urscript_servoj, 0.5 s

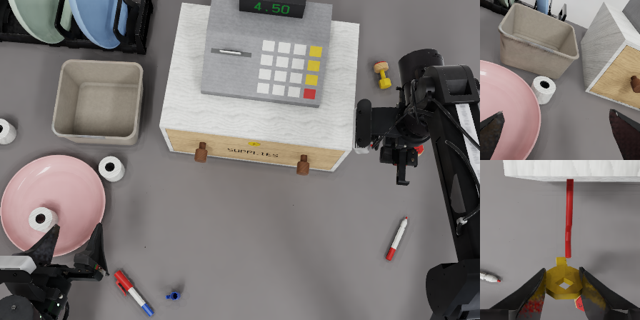R joints 5 123 119 -83 -3 -81, 428 -262 112, -1 0 -100, 100 -6 -1, 28. L joints -5 13 9 -14 5 -24, 242 270 127, 93 -13 -35, 2 -92 40, 86. Camera 160 5 907, 28 0 -96, 6 -100 2
servoj([0.0793, 2.1478, 2.0843, -1.4552, -0.0552, -1.4133]) # right
rq_move(172) # right
servoj([-0.0905, 0.2306, 0.1631, -0.2499, 0.0846, -0.4129]) # left
rq_move(0) # left

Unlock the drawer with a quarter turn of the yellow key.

servoj([0.0745, 2.1359, 2.0820, -1.4540, -0.0459, -1.4142]) # right
rq_move(255) # right
